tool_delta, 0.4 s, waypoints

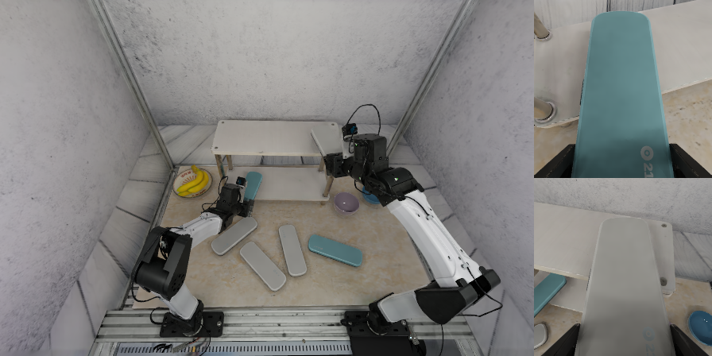R 230 497 528, -15 47 87, 98 -3 19, 75. L -96 774 550, 24 63 73, 95 -1 -31, 75. Camera 900, 0 75 66, 100 -1 0

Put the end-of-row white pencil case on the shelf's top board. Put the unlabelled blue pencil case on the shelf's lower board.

R546444550489513507458 L547502555520509486459
